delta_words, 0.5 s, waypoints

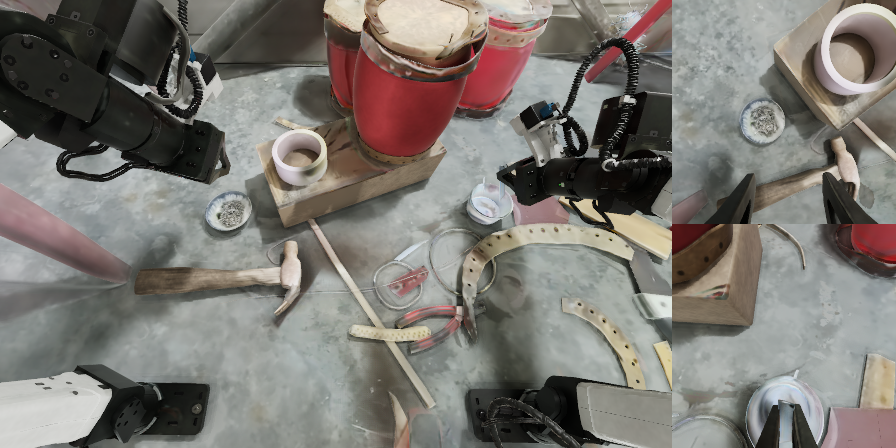R 310 447 327, -27 75 60, 91 0 41, 9. L -187 337 269, 10 92 38, 96 1 -28, 48. Camera 562, -1 89 45, 100 1 0

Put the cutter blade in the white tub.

R left 1 down 48 near 1 tipaway 0 close 7 L open 1
